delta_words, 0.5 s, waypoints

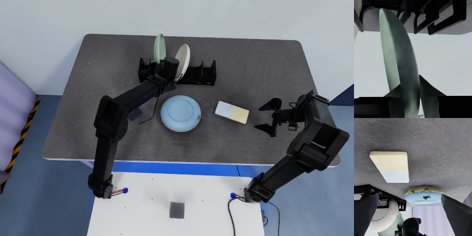R 368 770 400, -65 71 27, -39 0 -92, 91. L -93 707 667, -32 33 89, -94 -3 -33, 11. Camera 882, 1 89 46, 100 -1 0

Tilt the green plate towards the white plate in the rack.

R right 0 tipaway 0 open 1 L right 2 down 26 tipnear 1 cw 1 close 11
